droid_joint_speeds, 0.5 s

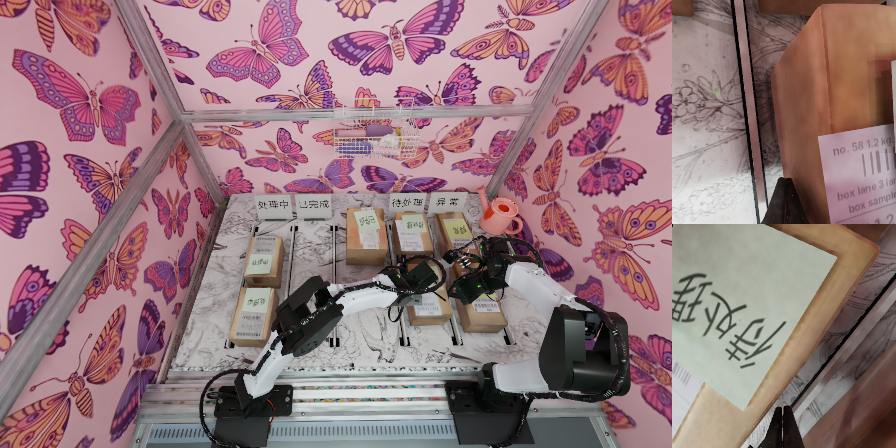R joints -7 83 50 -49 -24 -38, 265 -266 79, 17 40 -90, 56 -79 -24, 0. L joints -62 126 94 -33 -12 -55, 275 -133 50, 37 -28 -89, -12 -96 25, 0. Camera -98 80 887, 62 0 -78, -1 -100 -1

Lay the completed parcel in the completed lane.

[-0.03, 0.14, 0.29, -0.11, -0.04, -0.03, 1.00, 0.17, -0.29, -0.18, -0.01, 0.14, 0.25, 1.00]
